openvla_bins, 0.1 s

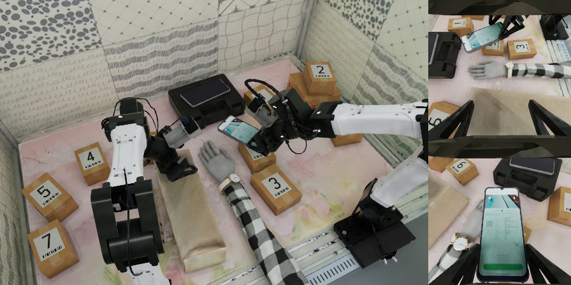R 130 -15 996, -53 16 83, 61 -62 50, 74. L -74 40 890, 63 22 74, 43 69 -58, 91. Camera 909, 0 -62 -78

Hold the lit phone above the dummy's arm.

122 127 122 128 110 106 92 128 128 128 128 128 128 255
